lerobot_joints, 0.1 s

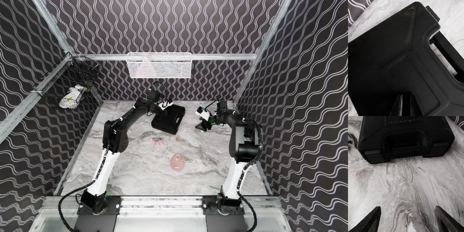R joints -5 117 84 -37 -43 -60, 457 -232 87, 31 66 -69, 89 -46 -3, 74. L joints -25 147 137 -47 16 26, 543 2 80, 35 -46 -82, -82 -57 -3, 12. Camera -56 -62 799, 63 0 -78, 0 -100 0
{"right_j1.pos": -5.5, "right_j2.pos": 117.2, "right_j3.pos": 84.2, "right_j4.pos": -36.8, "right_j5.pos": -43.3, "right_j6.pos": -59.7, "right_grip.pos": 80, "left_j1.pos": -25.1, "left_j2.pos": 147.4, "left_j3.pos": 136.6, "left_j4.pos": -47.4, "left_j5.pos": 15.5, "left_j6.pos": 26.2, "left_grip.pos": 13}

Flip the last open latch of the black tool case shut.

{"right_j1.pos": -5.9, "right_j2.pos": 117.4, "right_j3.pos": 84.5, "right_j4.pos": -35.4, "right_j5.pos": -41.6, "right_j6.pos": -59.9, "right_grip.pos": 81, "left_j1.pos": -25.6, "left_j2.pos": 149.8, "left_j3.pos": 139.5, "left_j4.pos": -47.7, "left_j5.pos": 17.8, "left_j6.pos": 26.4, "left_grip.pos": 13}
